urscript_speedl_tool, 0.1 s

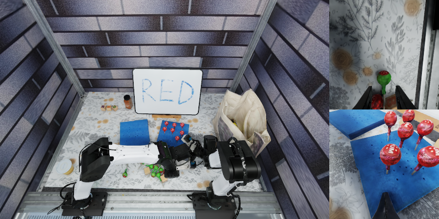R 108 842 416, -68 51 54, 60 -4 80, 0. L 50 820 265, 25 97 0, -1 0 -100, 35. Camera 873, 0 77 64, 100 0 0

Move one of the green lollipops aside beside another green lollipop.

speedl(in_tool([-0.002, 0.003, -0.004, 0.00, 0.00, 0.00]), a=5) # right
rq_move(255) # right
speedl(in_tool([-0.005, 0.000, 0.035, 0.00, 0.00, 0.00]), a=5) # left
rq_move(160) # left
